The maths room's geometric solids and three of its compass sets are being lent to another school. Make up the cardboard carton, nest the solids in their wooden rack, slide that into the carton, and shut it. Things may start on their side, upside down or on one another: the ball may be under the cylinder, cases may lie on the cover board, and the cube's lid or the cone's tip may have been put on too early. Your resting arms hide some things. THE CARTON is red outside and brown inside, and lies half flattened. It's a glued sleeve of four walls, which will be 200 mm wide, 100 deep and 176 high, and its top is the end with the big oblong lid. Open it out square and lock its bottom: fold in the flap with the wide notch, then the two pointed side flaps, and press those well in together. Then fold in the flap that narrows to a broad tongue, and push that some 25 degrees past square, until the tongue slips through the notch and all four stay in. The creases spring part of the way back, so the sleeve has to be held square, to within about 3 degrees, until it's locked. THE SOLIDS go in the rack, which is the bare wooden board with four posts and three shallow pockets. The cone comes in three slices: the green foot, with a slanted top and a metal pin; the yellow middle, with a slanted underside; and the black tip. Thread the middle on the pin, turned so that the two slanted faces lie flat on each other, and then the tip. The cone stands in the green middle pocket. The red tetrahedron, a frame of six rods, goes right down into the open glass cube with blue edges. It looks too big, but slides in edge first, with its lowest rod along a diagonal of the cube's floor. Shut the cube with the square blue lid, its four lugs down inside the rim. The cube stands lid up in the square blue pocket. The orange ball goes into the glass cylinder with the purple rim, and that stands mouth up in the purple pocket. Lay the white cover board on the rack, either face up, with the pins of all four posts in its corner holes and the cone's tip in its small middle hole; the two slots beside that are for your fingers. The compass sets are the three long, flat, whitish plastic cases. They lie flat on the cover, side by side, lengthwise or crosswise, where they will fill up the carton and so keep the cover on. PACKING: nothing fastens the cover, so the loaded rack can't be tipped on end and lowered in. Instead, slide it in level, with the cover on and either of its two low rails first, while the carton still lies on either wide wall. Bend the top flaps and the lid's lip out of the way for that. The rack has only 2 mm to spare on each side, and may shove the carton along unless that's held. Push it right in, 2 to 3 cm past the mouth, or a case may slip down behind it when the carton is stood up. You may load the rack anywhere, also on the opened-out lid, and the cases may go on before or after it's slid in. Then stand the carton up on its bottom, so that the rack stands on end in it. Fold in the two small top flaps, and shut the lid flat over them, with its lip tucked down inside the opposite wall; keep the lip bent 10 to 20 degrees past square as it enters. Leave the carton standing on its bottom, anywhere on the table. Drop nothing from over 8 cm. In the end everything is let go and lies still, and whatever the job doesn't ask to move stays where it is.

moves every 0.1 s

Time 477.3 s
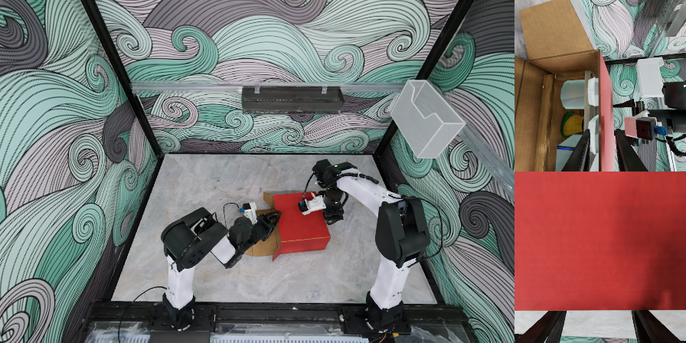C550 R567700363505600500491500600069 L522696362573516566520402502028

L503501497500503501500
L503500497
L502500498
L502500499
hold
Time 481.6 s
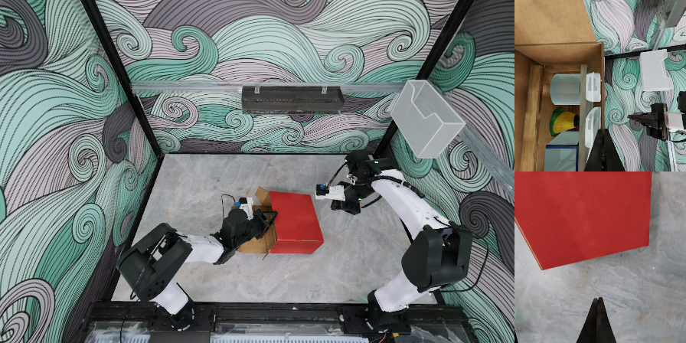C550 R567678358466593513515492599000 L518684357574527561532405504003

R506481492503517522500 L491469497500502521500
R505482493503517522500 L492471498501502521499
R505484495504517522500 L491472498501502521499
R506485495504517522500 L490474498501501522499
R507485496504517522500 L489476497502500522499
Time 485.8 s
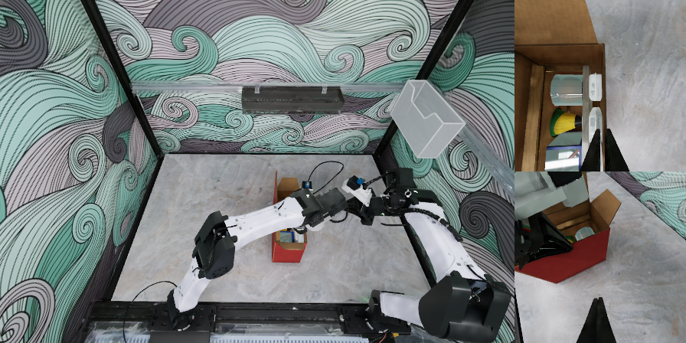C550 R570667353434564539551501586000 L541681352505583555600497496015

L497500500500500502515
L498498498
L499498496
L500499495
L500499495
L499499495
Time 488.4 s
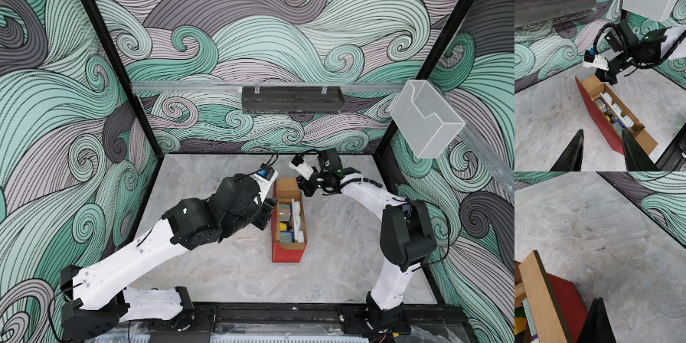C550 R535682390436566539554503584000 L506632339551552568580500440051

R494489509505500501500 L456520509501512500540
R495491507504500501500 L470531511499515502529
R497495504 L486541512498518502519
L495540515499519501505
L500532513502519499500
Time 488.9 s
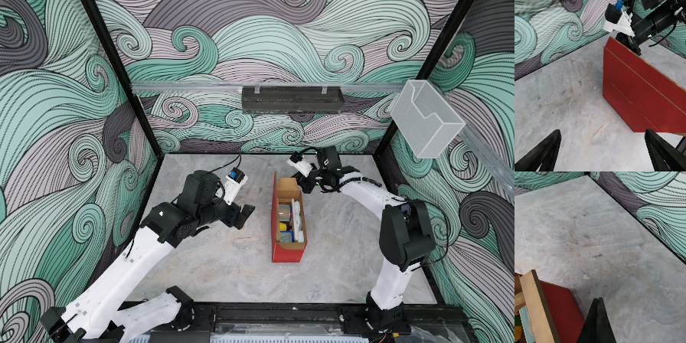C550 R533679392435564542554499584000 L489649347550562561577500436090

R501502499 L502523514504518497500
R501502499 L507509509506514496500
R501502499 L510499504507511496500
R501501499 L512491501507509495500
R501502499 L510490501507507495500
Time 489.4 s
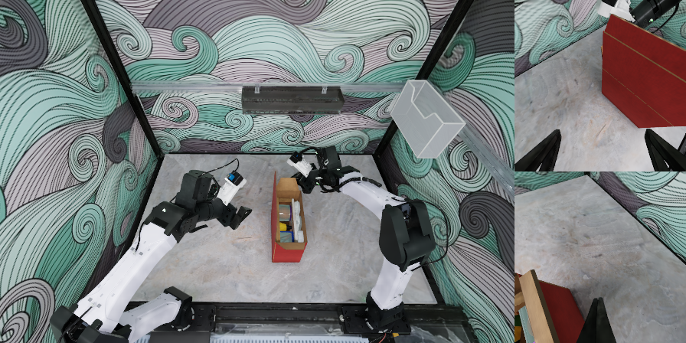C550 R533679392435564542554499584000 L488655349556562555571499429090

R501501499 L508492501506505496500
R501501499 L507493501505504496500
R501501499 L505494500504503497500
L503494500503502498500
L502495500503501498500
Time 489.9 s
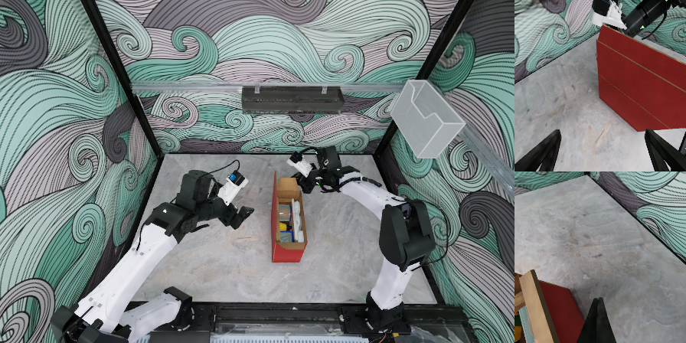C550 R533679392435564542554499584000 L490654349560559555568500426090

R501501499 L501497500
hold
hold
R501501499
hold
hold
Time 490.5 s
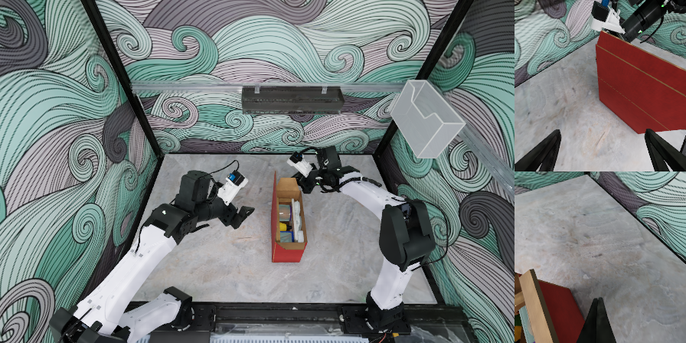C550 R534679392435564542554500584000 L490653349561557556567500426090

hold
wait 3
R500493497
R500486493
R500479490
R499471487
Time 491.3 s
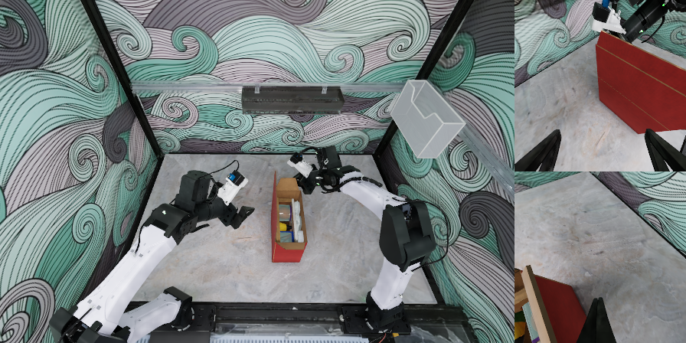C550 R534680390436566540554502584000 L490653349561557556567500426090

R498467484
R497464482503500502500
R497467479503500502500
R497471477503500502500
R498480474
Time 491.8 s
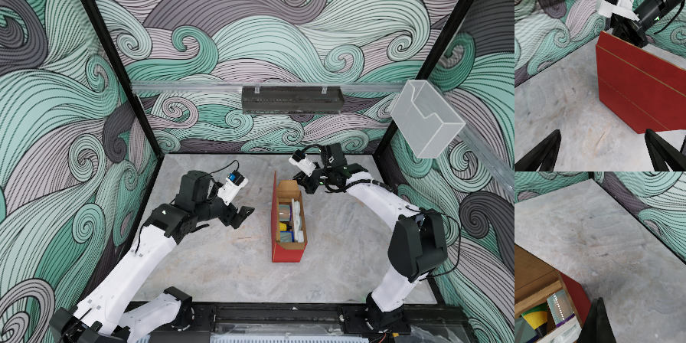C550 R534670384435564541554501584000 L490653349561557556567500426090

R498488472
R498496471
R498500472
R497504473
R497507475
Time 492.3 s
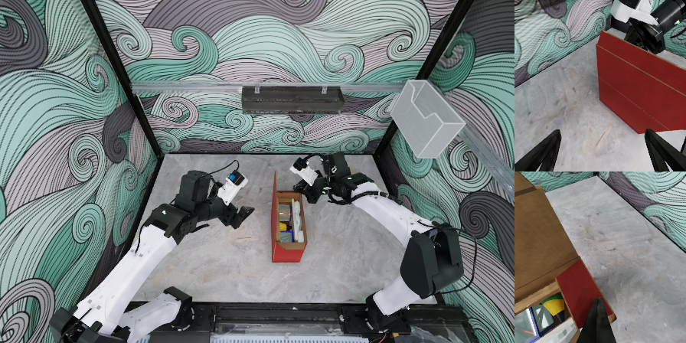C550 R534671374436565540554501584000 L490653350560557556568501426090

R496510480
R497513483
R497508490
R498504494
R499499497
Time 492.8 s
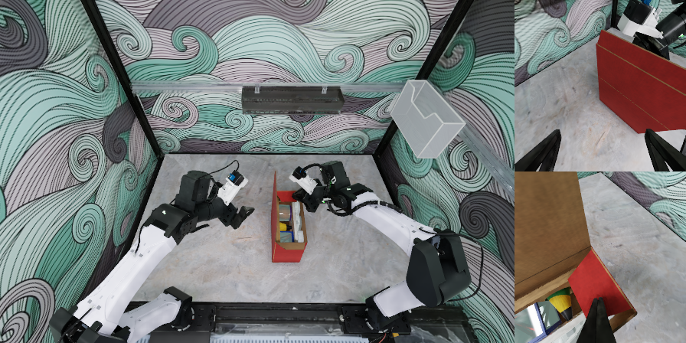C550 R533675370435565540554501584000 L490653349560557556568500426090

R499498498
R500499498
R500499498
R500499498
hold
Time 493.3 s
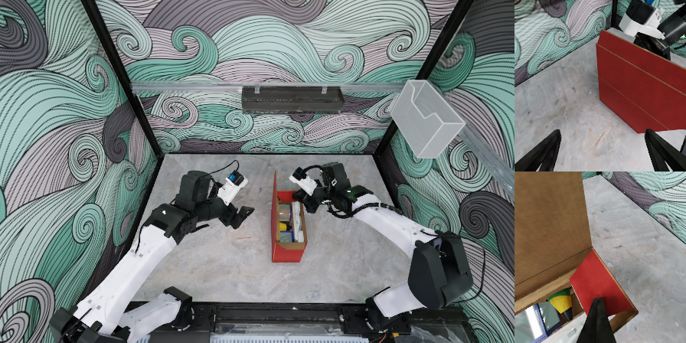C550 R533675369435564541554500584000 L490653349560557556568500426090

hold
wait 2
R501486499504500501500
R501474498507500503500
R503461490510500505500
R504454483512500505500
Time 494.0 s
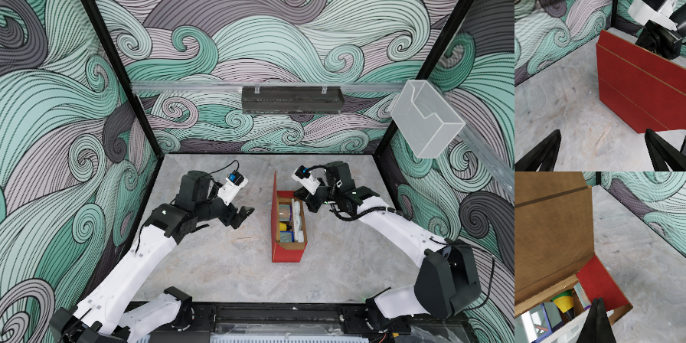C550 R534667367433559546554496584000 L490654349560557556568500426090

R506467459506499503500
R508483439500498501500
R512500424493498498500
R516507420491499496500
R518508425490500495500
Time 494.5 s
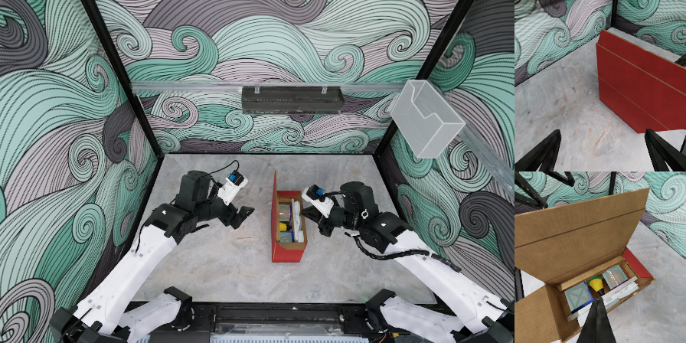C550 R536659340429555544550494586000 L490654349560557556568500426090

R520510429490501495500
R520511443490502494500
R519514454490503494500
R517527467491504494500
R514540473493504494500
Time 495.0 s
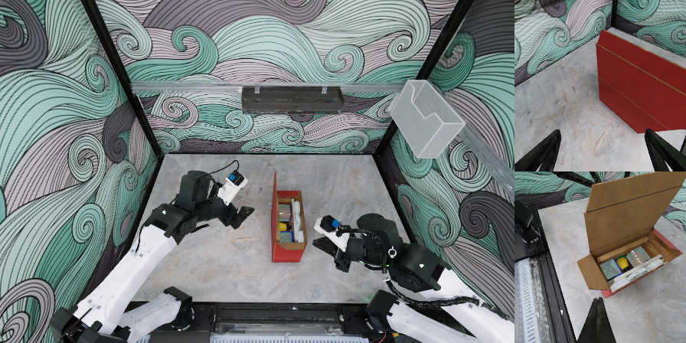C550 R542661317429559539547499588000 L490654349560557556568500426090

R510552485494504494500
R505551496497504496500
R490530505500504499500
R475508508503503503500
R463489509504502505500
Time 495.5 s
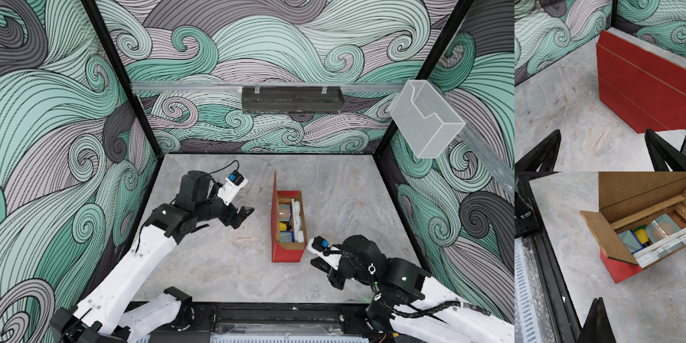C550 R540680312434567534547501588000 L490654349560557556568500426090

R462487512504504505500
R473486513504505505500
R483481513504505506500
R490478513505505507500
R492478510504503507500
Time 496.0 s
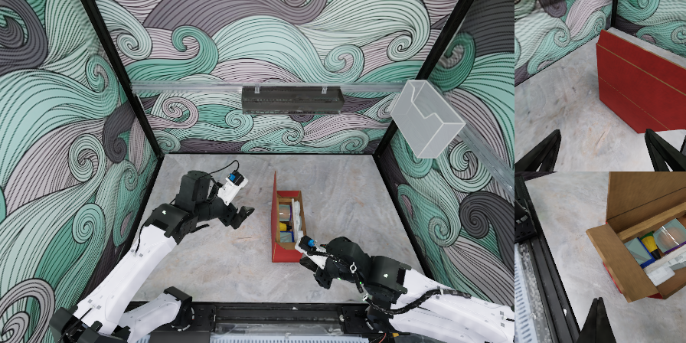C550 R534681313436568535549501587000 L490654349560557556568500426090

R493481508504502506500
R493482507504501505500
R495485506503501504500
R496490504502501502500
R499497502
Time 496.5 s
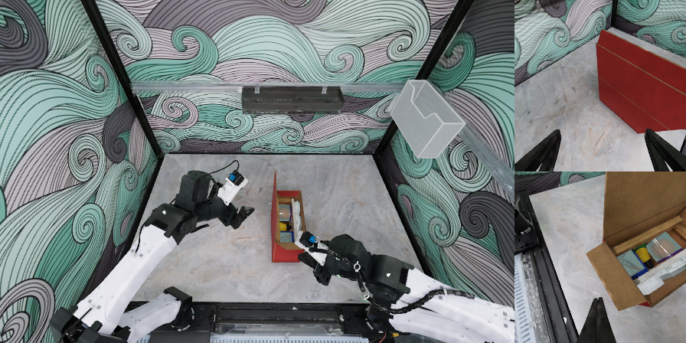C550 R532676315433563538550501587000 L490654349560557556568500426090

hold
R501503500
R501503500
R501502500
R500502499
R500502499
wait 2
R501494505
R501488511
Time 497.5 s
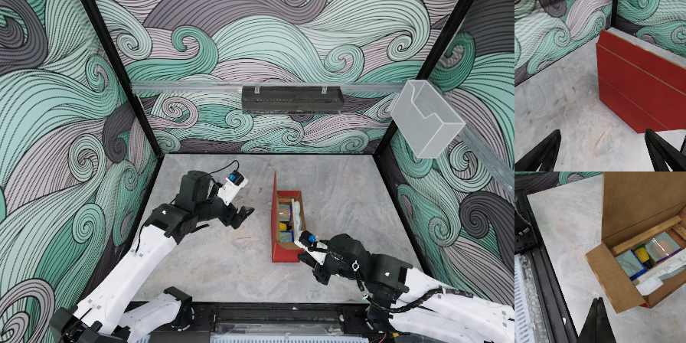C550 R532676316434564539551500586000 L490654349560557556568500426090

R500482515
R499481514
R499485514500496500500
R499488515499495499500
R499495517499495499500
